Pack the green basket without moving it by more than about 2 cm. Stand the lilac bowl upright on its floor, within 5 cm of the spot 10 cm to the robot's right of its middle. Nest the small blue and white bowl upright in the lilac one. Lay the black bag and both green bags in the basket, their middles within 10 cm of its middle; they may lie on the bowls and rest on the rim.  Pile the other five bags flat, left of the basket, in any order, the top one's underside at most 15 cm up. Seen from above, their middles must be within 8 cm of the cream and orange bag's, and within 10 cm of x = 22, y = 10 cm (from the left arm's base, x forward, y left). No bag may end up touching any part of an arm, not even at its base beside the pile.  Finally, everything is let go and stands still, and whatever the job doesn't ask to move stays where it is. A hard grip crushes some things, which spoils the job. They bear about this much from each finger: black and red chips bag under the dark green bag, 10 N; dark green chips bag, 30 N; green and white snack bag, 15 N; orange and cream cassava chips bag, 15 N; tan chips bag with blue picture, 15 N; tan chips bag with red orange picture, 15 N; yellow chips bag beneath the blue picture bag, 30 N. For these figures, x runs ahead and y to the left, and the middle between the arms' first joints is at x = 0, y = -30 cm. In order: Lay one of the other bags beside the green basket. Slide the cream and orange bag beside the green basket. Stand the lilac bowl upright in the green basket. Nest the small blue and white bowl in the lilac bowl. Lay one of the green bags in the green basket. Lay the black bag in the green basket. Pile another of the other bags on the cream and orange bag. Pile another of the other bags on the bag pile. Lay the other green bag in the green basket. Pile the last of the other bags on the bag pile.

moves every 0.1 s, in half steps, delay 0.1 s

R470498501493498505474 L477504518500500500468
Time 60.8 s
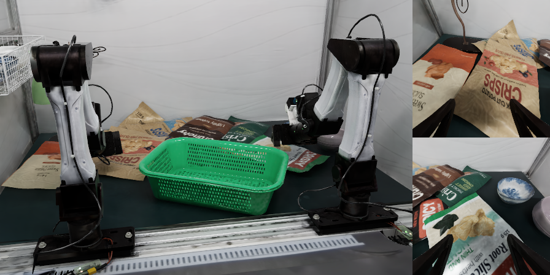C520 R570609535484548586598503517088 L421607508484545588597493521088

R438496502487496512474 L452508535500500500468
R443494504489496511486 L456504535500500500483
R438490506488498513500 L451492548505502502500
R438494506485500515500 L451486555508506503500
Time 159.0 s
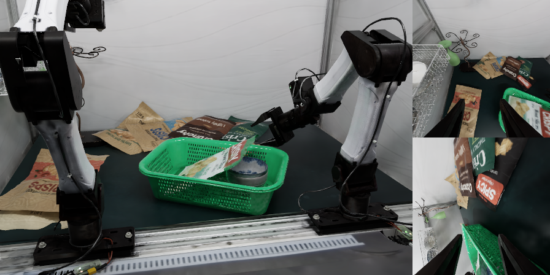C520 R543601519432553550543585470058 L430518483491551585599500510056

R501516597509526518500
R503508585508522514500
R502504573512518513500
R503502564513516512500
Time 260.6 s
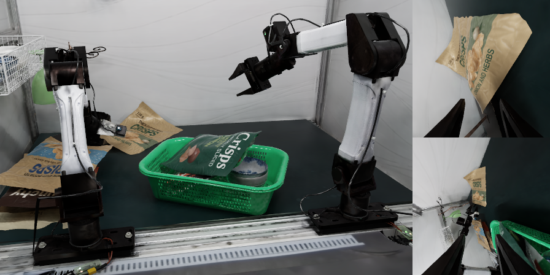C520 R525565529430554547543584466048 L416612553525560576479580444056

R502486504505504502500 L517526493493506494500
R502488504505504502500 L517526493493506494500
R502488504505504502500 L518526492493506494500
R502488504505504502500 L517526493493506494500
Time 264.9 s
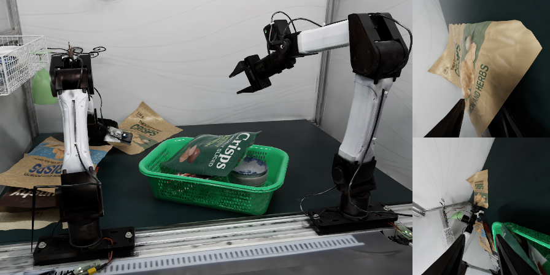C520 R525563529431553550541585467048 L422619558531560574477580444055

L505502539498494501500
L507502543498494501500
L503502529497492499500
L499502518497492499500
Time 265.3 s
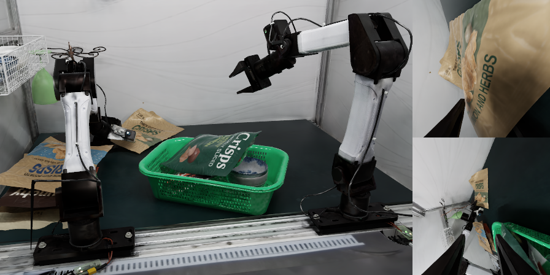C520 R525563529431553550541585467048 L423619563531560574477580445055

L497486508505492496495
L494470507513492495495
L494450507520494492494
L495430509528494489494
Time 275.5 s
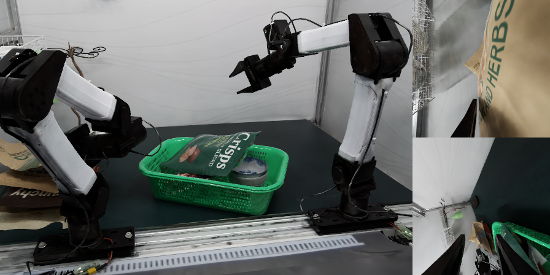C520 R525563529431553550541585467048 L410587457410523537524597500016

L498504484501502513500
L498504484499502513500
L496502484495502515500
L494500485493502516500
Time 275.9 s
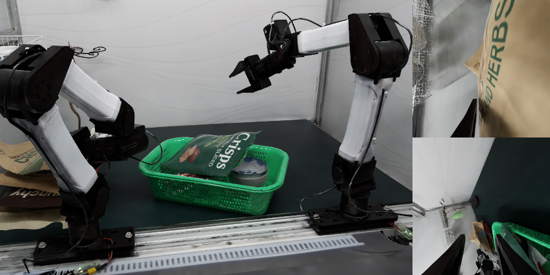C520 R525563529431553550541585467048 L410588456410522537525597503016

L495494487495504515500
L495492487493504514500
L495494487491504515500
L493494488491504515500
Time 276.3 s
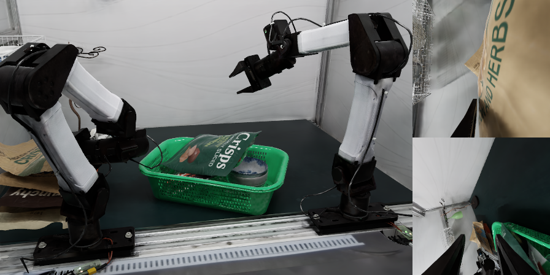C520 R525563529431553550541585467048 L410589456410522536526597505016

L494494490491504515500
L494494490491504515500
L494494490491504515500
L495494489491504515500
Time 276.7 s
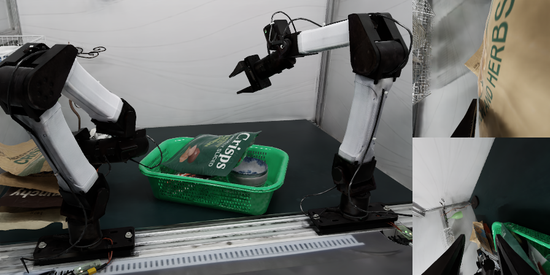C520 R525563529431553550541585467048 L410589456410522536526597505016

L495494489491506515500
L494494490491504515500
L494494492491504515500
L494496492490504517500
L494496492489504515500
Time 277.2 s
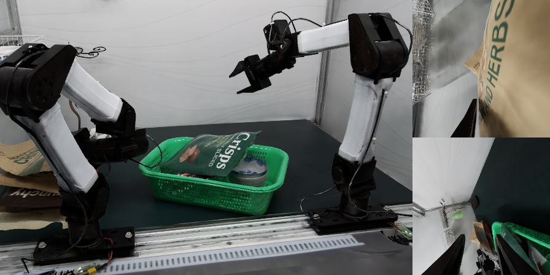C520 R525563529431553550541585467048 L410588456410522536526597505016

L494496492491504515500
L494494490491504515500
L495494489491504515500
L495494489492504516500
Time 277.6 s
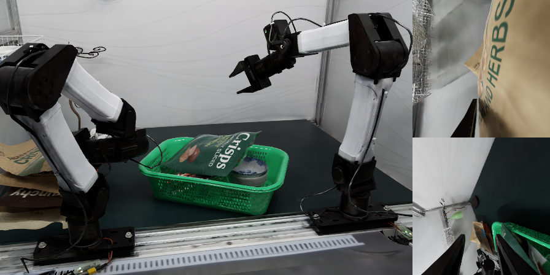C520 R525563529431553550541585467048 L410589456410522536526597505016

L494494490491504515500
L494494492491506515500
L494492492491506515500
L494494490491504515500
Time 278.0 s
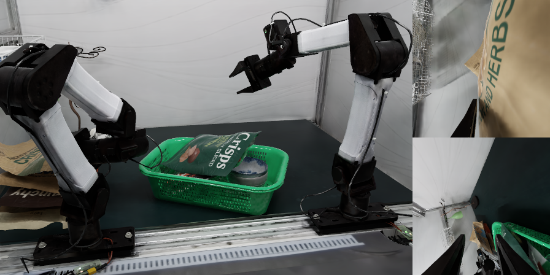C520 R525563529431553550541585467048 L410588456410522537526596505016

L494498490490504517500
L495498489490504517500
L495498489490504517500
L493496488490504517500
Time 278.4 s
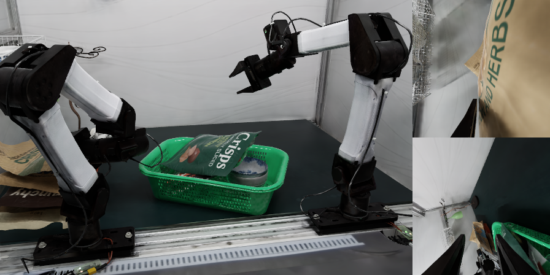C520 R525563529431553550541585467048 L410589456410522537526597505016

L493494488491504515500
L494492490491504515500
L494494490491504515500
L494494490489504515500
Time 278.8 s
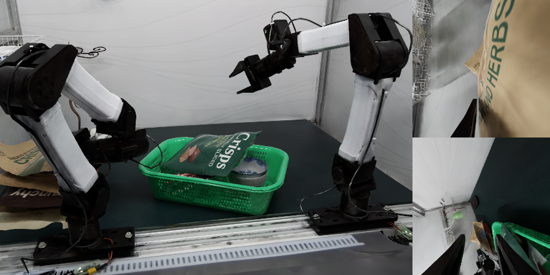C520 R525563529431553550541585467048 L410589456410522536526597505016

L494494490489504515500
L494494490491504515540
L494494490491504515540
L495494489491504515536
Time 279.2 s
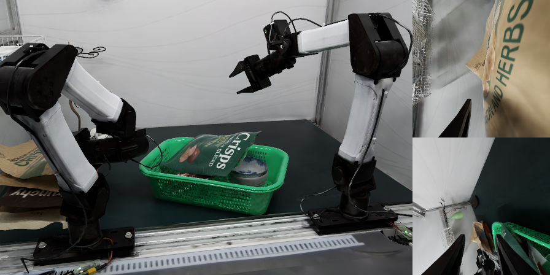C520 R525563529431553550541585467048 L410588456410522537526597505045

L495494489492504516515
L494496490492504516507
L494494490491504515500
L494492492491506515500
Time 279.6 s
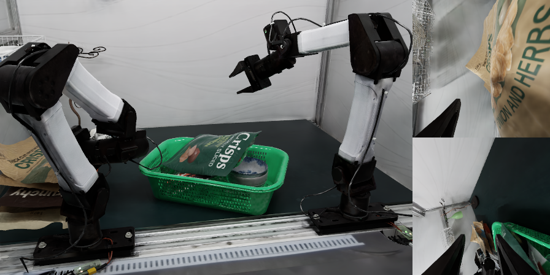C520 R525563529431553550541585467048 L410589456409522536525597505069

L494494490491506515500
L494496490489504515500
L494498490487504516500
L495498489487504516500
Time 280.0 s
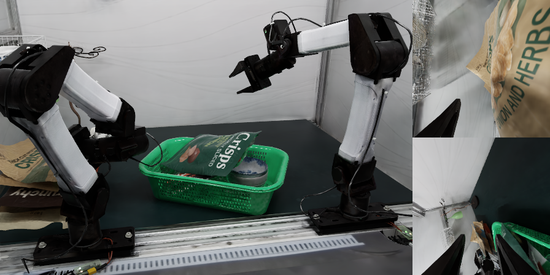C520 R525563529431553550541585467048 L410588456410522537526596506069

L495498489489504515500
L493498488489504515500
L493496488489504515500
L493496488489504515500
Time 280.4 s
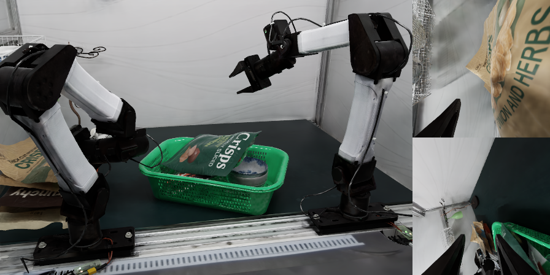C520 R525563529431553550541585467048 L410588456410522537526597505069

L493496488489504515500
L493496488489504515500
L495496487489504515500
L495498489489504515500
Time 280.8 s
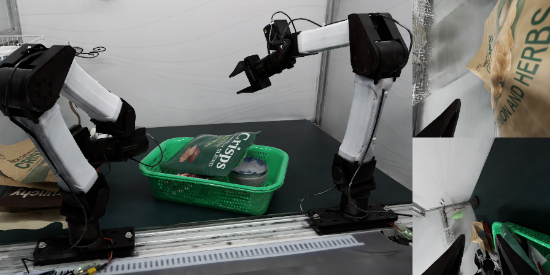C520 R525563529431553550541585467048 L410588456410522537526597505069

L493498488489504515500
L494496490491504515500
L494496490491504515500
L493496488491504515500
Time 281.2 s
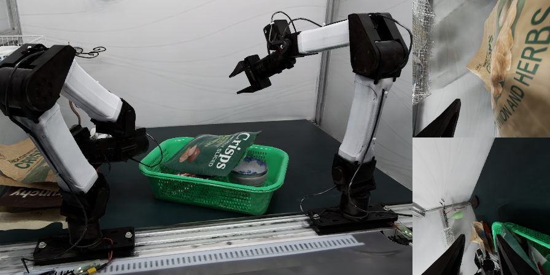C520 R525563529431553550541585467048 L410588456410522537526597505069

L493498488489504515500
L495498487489504515500
L495498487489504515500
L493498488489504515500
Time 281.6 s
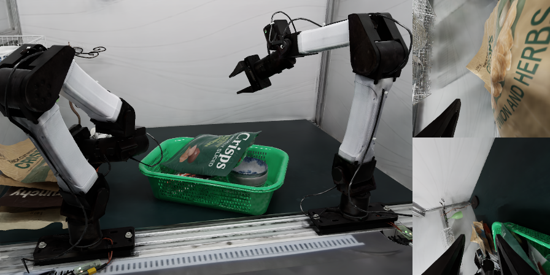C520 R525563529431553550541585467048 L410588456410522537526597505069

L493496488489504515500
L493496488489504515500
L493498488489504515500
L493498488489504515500
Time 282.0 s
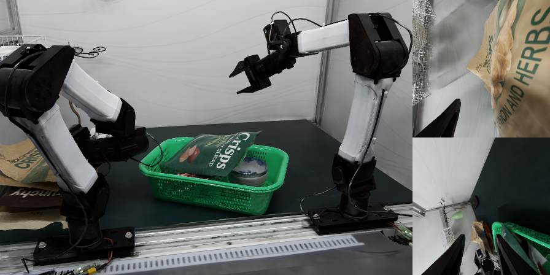C520 R525563529431553550541585467048 L410588456410522537526597505069

L495498487489504515500
L495498487489504515500
L493498488489502515500
L493498488489504515500
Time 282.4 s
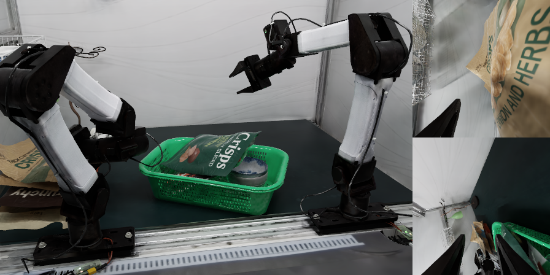C520 R525563529431553550541585467048 L410588456410522537526597505069

L498498486486508508500
L505500485480512499500
L512504482471518488500
L517512482461522479500
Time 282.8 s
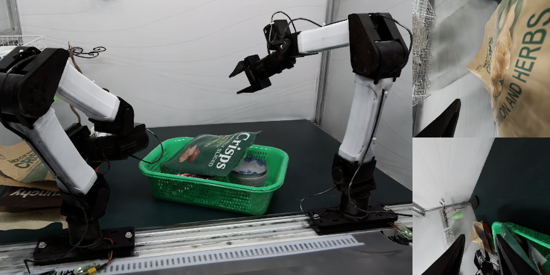C520 R525563529431553550541585467048 L411587456412525540529596505069

L520514481453524476500
L524516484450526473500
L527520482447528472500
L527526480447530472500
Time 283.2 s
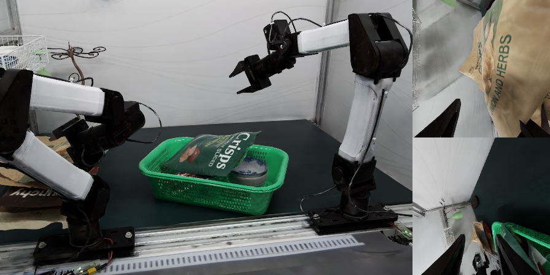C520 R525563529431553550541585467048 L415586455423544546545589492069

L527528476448530469500
L527528476450530469500
L525502483457530474500
L526478489462532481500
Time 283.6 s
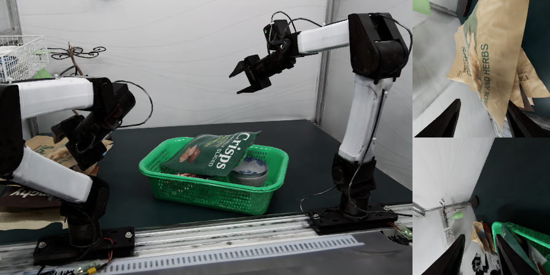C520 R525563529431553550541585467048 L418587454438564545558576471069

L519434499476530495500
L512404504485528506500
L505408502488524513500
L502426499487520516500
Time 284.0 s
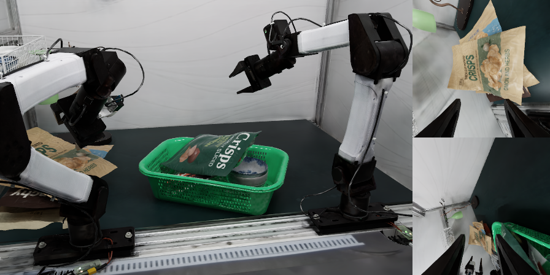C520 R525563529431553550541585467048 L421573456448569551558572462069

L497470493483512516500
L496496491482508514500
L494512490483504511500
L494512492487502510500
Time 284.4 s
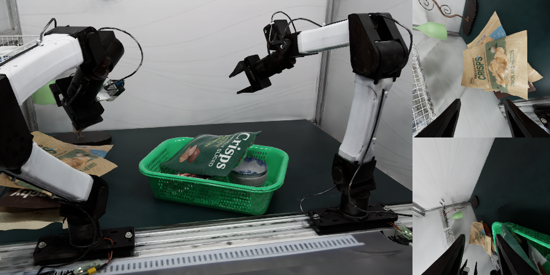C520 R525563529431553550541585467048 L421565456449568552554573457069

L495510493490502508500
L496508495492502508500
L496508495492500508500
L496508495492500508500
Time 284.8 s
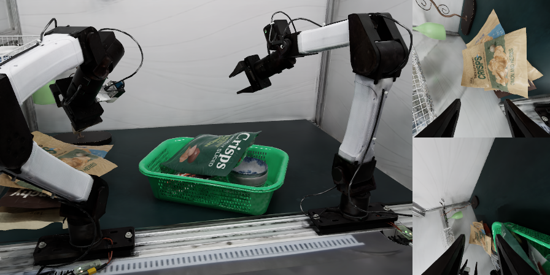C520 R525563529431553550541585467048 L421565456449569552553573456069

L496508495492500508500
L496508495492500508500
L496508495494500507500
L497508497494500507500
L497508497494500507500
L497508497494500507500
L496508495494500507500
L496508495494500507500
L496508495494500507500
L494508496494498507500
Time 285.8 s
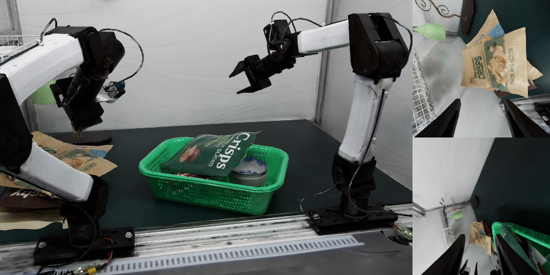C520 R525563529431553550541585467048 L421565456449569552552573455069

L494508496494498507500
L494508496493498505500
L496508495493498505500
L497508497493500505500
L497508497493500505500
L497508497495498504500
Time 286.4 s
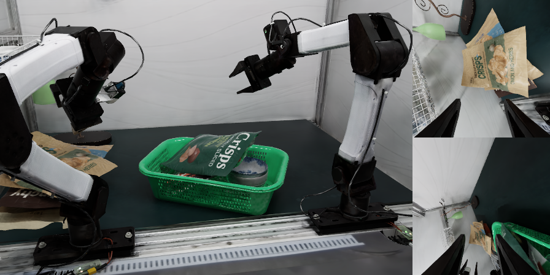C520 R525563529431553550541585467048 L421565455449569551551573454069

L497508497495498504500
L497508497495498504500
L497508497495498504500
L497508497495498504500
L497508497495500504500
L497506497
L497506497
L497506497
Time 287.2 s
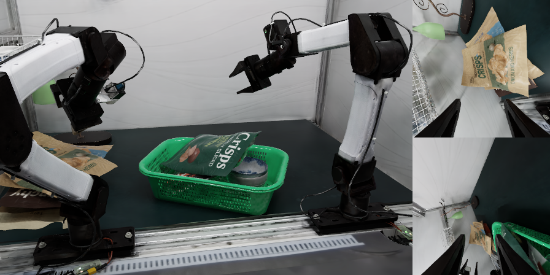C520 R525563529431553550541585467048 L421566455448569551551573454069

L497506497
L497506497
L497506497
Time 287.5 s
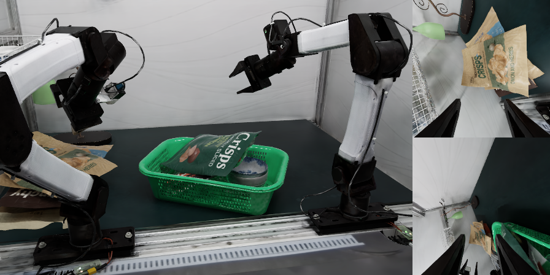C520 R525563529431553550541585467048 L421566455448569551551573454069

done
